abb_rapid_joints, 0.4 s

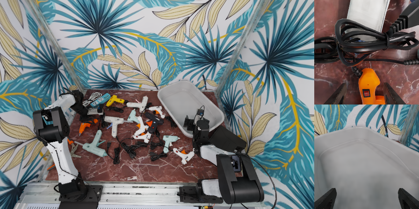R joints 4 81 23 40 9 4, 389 -306 132, 94 -10 -31, -11 -99 -1, 92. L joints 15 129 102 -65 15 94, 424 369 34, 3 -25 -97, -98 -18 1, 51. Camera -65 -66 832, 62 -1 -78, 1 -100 1
T_ROB_R: MoveAbsJ [3.6,81.0,22.7,40.5,9.1,3.6], vmax, fine, tool0;
T_ROB_R: g_MoveTo 92.4;
T_ROB_L: MoveAbsJ [14.8,129.2,102.4,-64.6,15.1,94.5], vmax, fine, tool0;
T_ROB_L: g_MoveTo 51.4;

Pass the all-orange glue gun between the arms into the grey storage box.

T_ROB_L: MoveAbsJ [14.5,129.8,101.0,-62.1,14.9,93.3], vmax, fine, tool0;
T_ROB_L: g_MoveTo 50.8;
